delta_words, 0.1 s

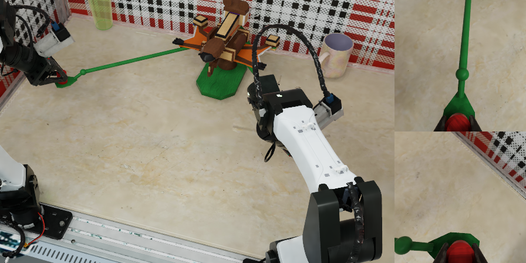R 259 762 587, 64 72 27, 48 -10 -87, 24. L -334 758 811, 52 78 35, 56 0 -83, 24. Camera 952, 0 77 64, 100 0 0

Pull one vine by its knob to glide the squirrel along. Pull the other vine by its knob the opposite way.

R left 1 down 2 away 3 tipnear 1 close 3 L left 5 down 4 away 10 tipaway 1 ccw 1 tipleft 1 close 3
